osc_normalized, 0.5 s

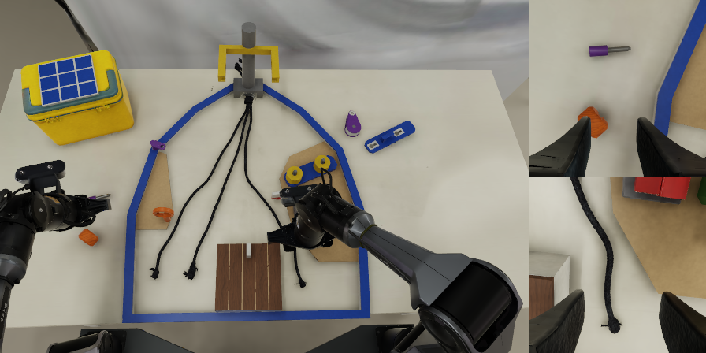R 213 -112 78, -3 -2 -100, 9 -100 2, 50. L 261 352 151, 35 7 -93, 21 -98 0, 30. Camera 9 14 857, 42 -5 -90, -2 -100 5

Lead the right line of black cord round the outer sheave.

[-0.055, 0.026, -0.059, 0.000, 0.000, 0.000, -0.01, 0.000, 0.000, 0.000, 0.000, 0.000, 0.000, 0.39]
